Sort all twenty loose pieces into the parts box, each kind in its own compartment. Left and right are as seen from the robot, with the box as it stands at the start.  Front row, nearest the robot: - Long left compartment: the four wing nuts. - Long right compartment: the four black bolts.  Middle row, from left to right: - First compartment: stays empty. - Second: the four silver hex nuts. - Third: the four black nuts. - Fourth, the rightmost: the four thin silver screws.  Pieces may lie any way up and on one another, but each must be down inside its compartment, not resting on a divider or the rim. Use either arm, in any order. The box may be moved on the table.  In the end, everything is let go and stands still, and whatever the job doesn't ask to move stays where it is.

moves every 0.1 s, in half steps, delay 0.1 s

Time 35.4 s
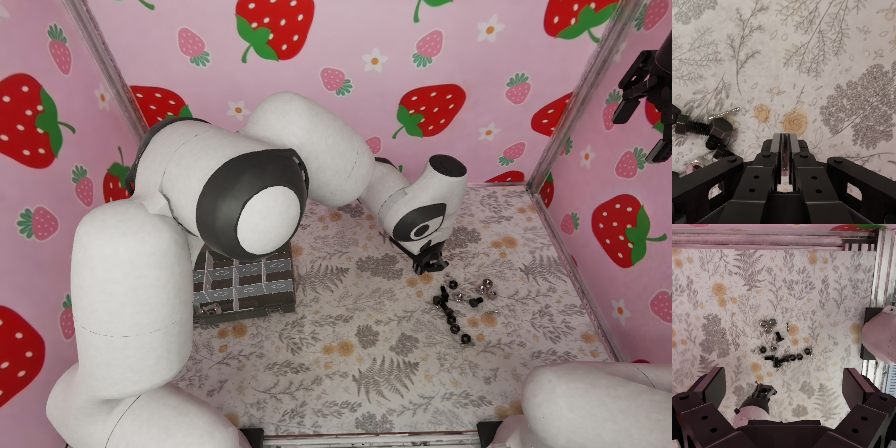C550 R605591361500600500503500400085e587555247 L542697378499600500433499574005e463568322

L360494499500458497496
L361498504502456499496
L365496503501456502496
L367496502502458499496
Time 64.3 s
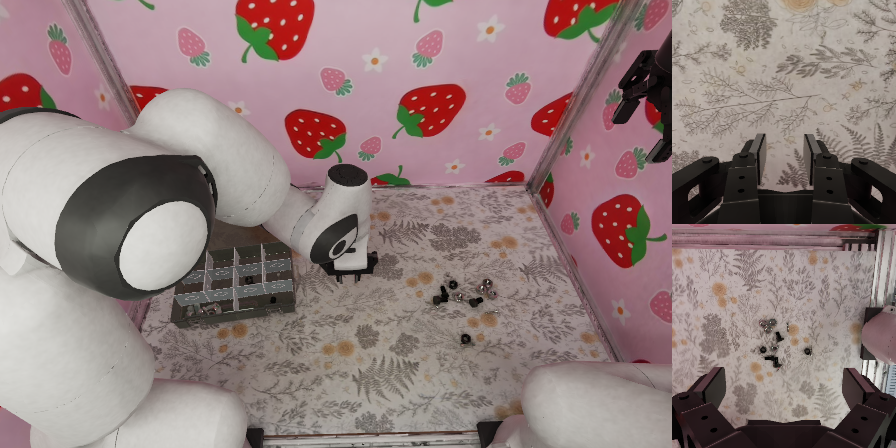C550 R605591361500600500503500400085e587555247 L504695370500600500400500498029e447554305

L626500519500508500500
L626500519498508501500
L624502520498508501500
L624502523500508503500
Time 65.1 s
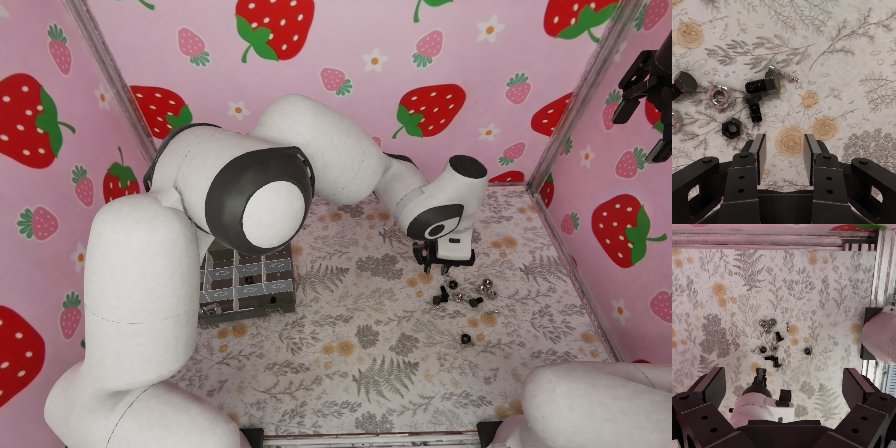C550 R605591361500600500503500400085e587555247 L557698377500600500401500511029e467574327

L565518517
L541508512
L512500506
L504498505
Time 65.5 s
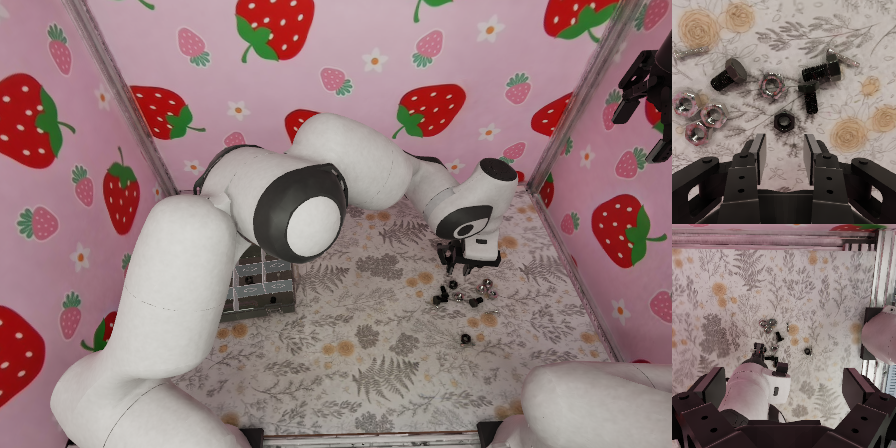C550 R605591361500600500503500400085e587555247 L570702379500600500401500513029e475584331

hold
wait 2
L500514500500504500506
L500530500501508502506
L500548500500506500505
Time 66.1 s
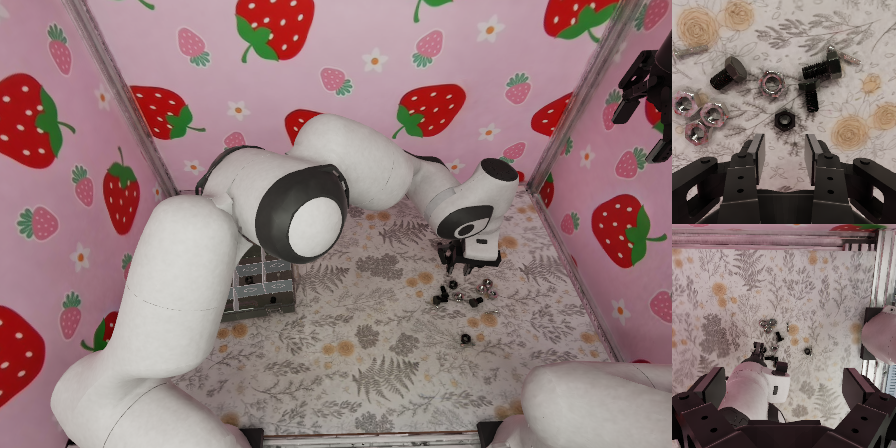C550 R605591361500600500503500400085e587555247 L570703379500600500401500515033e476585332

L503554500500504500500
L502542503
L502530503
L502512503
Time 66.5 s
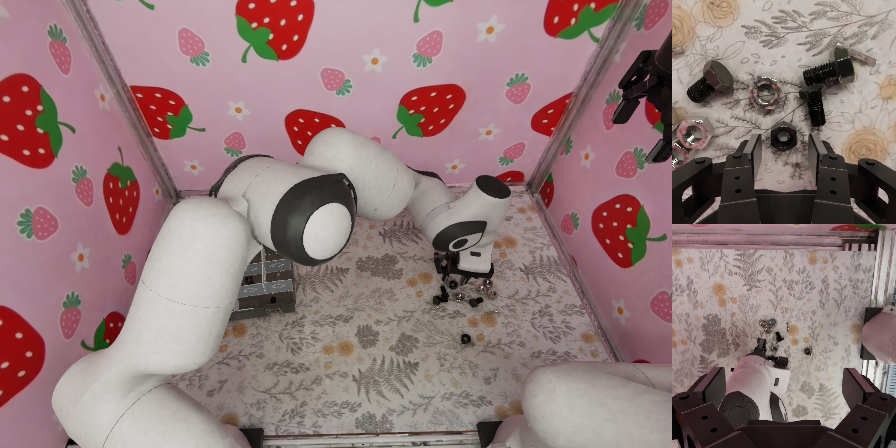C550 R605591361500600500503500400085e587555247 L570713379499600500402499518035e478590334

L501506502
L501502502502500499465
L501502502500500500465
L501502502500500500467
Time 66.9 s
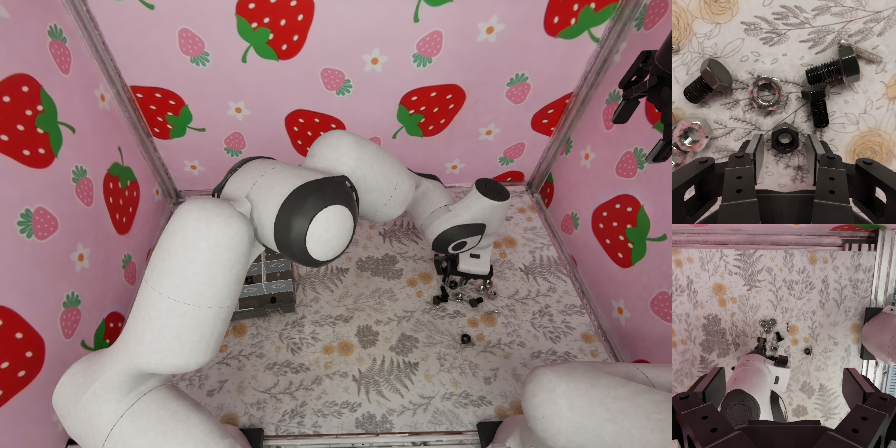C550 R605591361500600500503500400085e587555247 L570715379499600500402499518028e479591334

L501500502500500500477
L500500500500500500481
L500500500500500500481
L500488500500500500481
L500474500
L490442500
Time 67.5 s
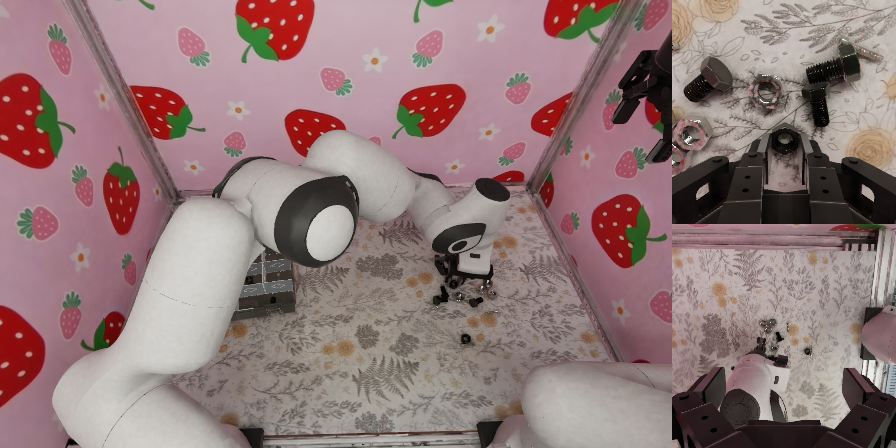C550 R605591361500600500503500400085e587555247 L570714379499600501402499518019e478590334

L480418497
L445414496499496498490
L419426495497494500490
L384460489497494500490
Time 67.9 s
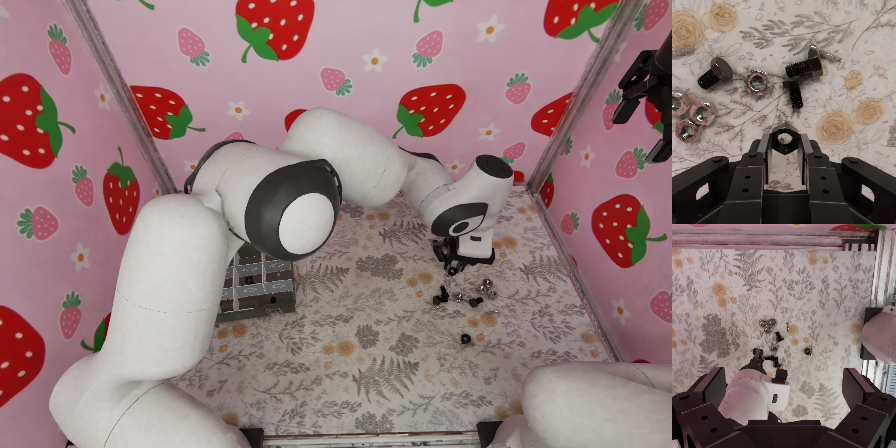C550 R605591361500600500503500400085e587555247 L564698380499600501401499515019e471579329

L374480484499492498490
L369498475500492497490
L371500474500492497490
L373498473499492498490
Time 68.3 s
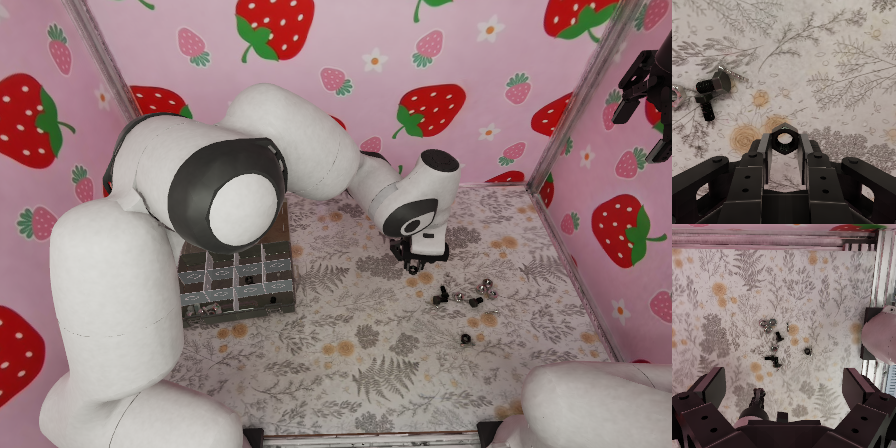C550 R605591361500600500503500400085e587555247 L537695377499600500400499509019e458565321

L373496473500492500490
L371496474500492500490
L374498474500492497490
L371498481500492497490
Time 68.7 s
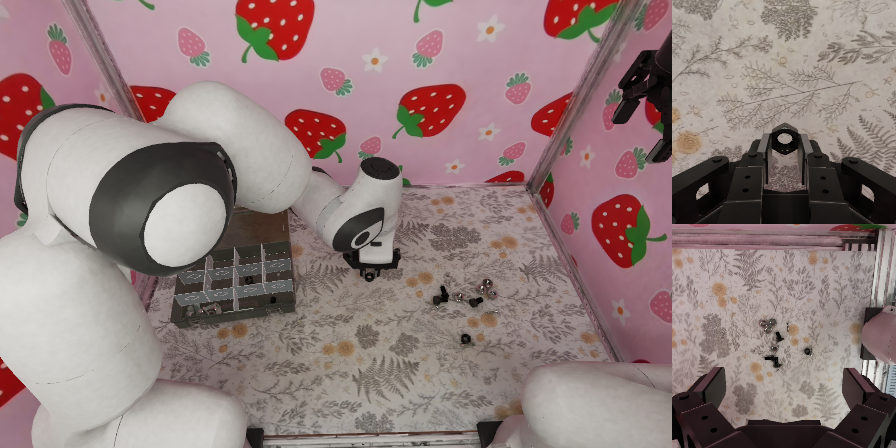C550 R605591361500600500503500400085e587555247 L510694372499600500400499502019e448556309

L369498485502492499490
L370498492500492500490
L370498497500492500490
L366500510500492500490
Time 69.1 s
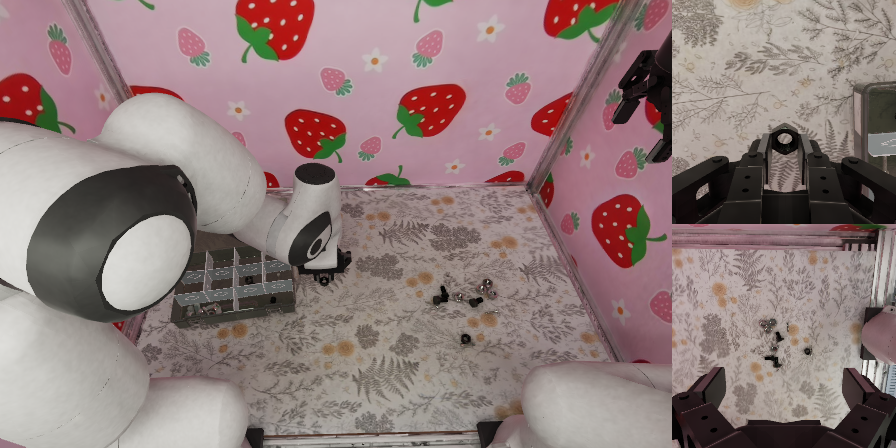C550 R605591361500600500503500400085e587555247 L483694370499600500400499496019e444551297

L364500519500492500490
L365500533499492498490
L365500543499492498490
L386506548500494500490
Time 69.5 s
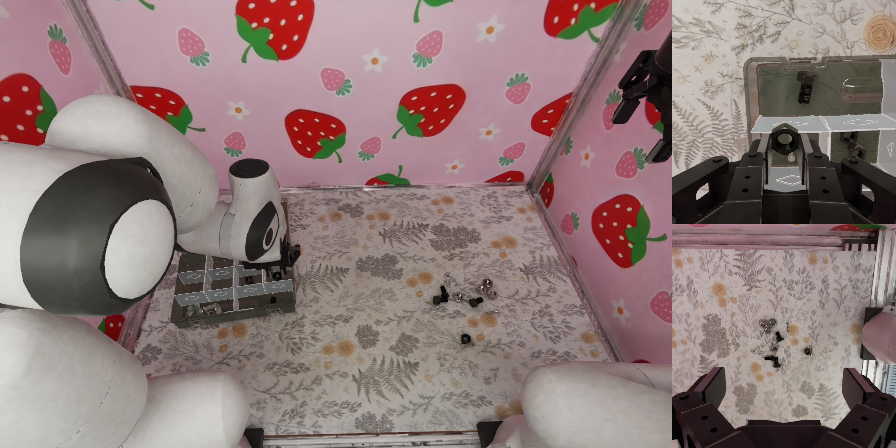C550 R605591361500600500503500400085e587555247 L454694376500600500401500489019e439550295

L407516546500496500490
L450532530
L472542516
L492546503
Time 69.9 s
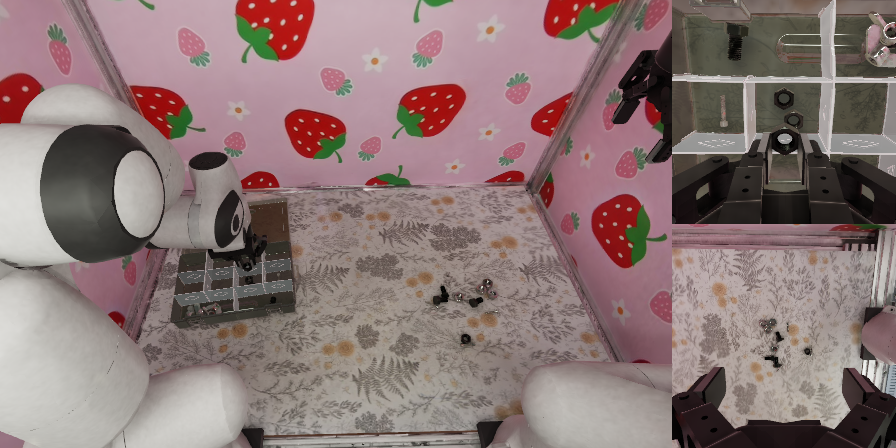C550 R605591361500600500503500400085e587555247 L437698384500600500401500486019e433552303

L500544503
L498530501
L500520500
L498506501500498500514
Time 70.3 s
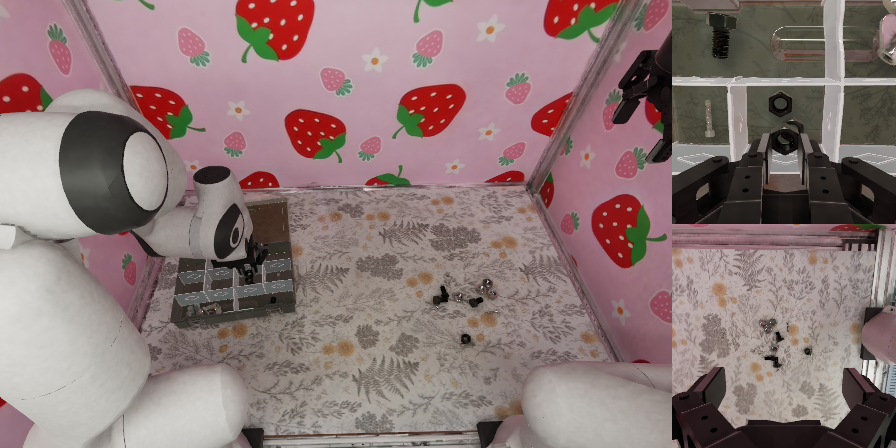C550 R605591361500600500503500400085e587555247 L436706384500600500401500486019e430555311

L500502500500498500507
L500500500500500500507
hold
hold
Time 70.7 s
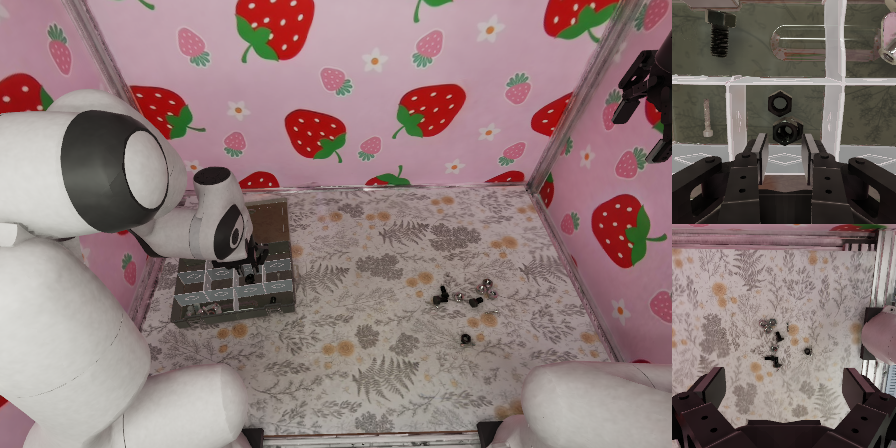C550 R605591361500600500503500400085e587555247 L436706384500600500401500485026e430556312

hold
hold
L500488500
L500476500
L509450498
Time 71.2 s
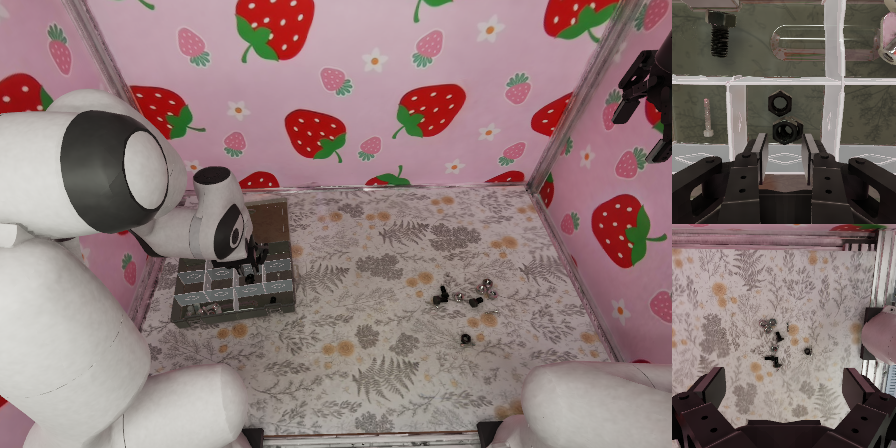C550 R605591361500600500503500400085e587555247 L436705384500600500401500485026e431555310

L518436497
L551452492
L579478489498502501500
L616500488
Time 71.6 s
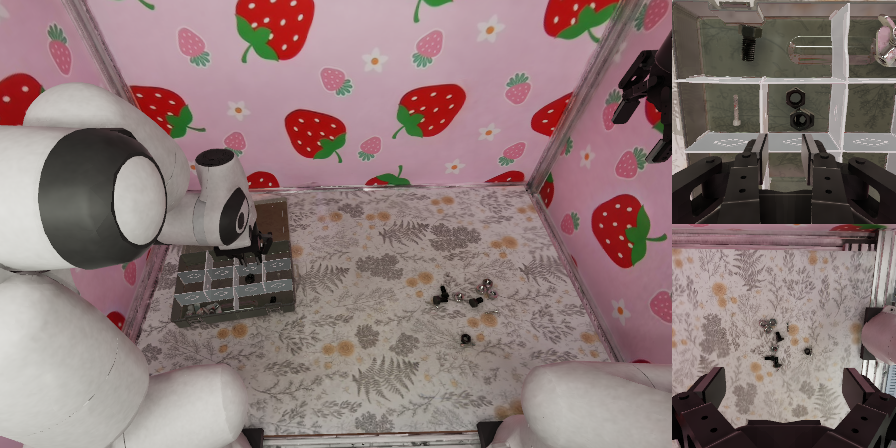C550 R605591361500600500503500400085e587555247 L443695384500600500401500486026e435552301

L629500489500502500500
L633500491
L633502491500502500500
L631502492
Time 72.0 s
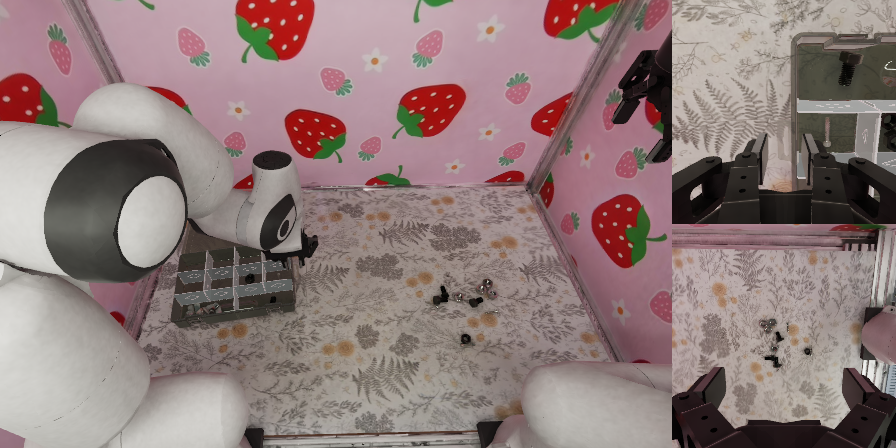C550 R605591361500600500503500400085e587555247 L471695381500600501401500488026e440552303

L631502492498502501500
L631500492
L632500494498502501500
L632500494
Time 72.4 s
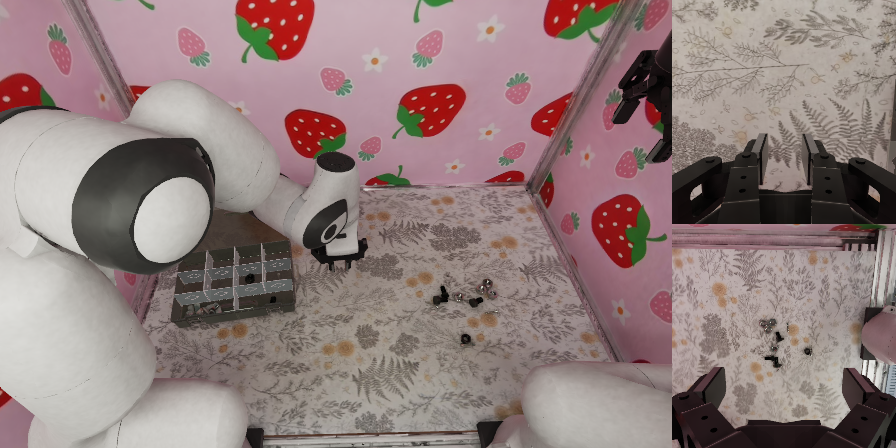C550 R605591361500600500503500400085e587555247 L499695379500600500400500490026e446556309

L631502492500502500500
L631502492
L631504492500502503500
L632510494
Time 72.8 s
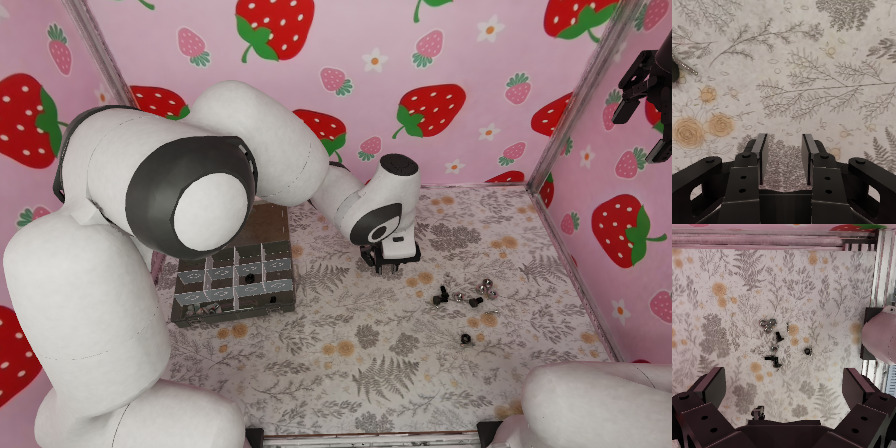C550 R605591361500600500503500400085e587555247 L528696376501600500400501493026e454562318

L635516497501502502500
L618524497
L603528498
L567518503498500501500
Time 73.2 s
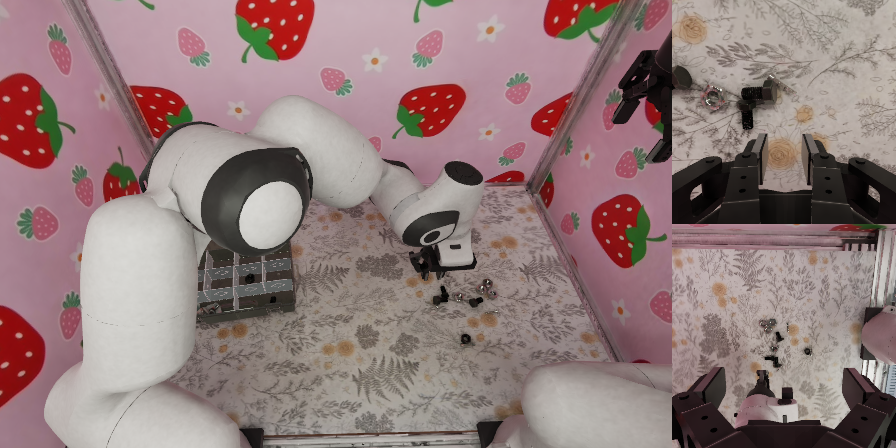C550 R605591361500600500503500400085e587555247 L554700374500600500400500494026e466572326

L544510505
L514502505
hold
hold
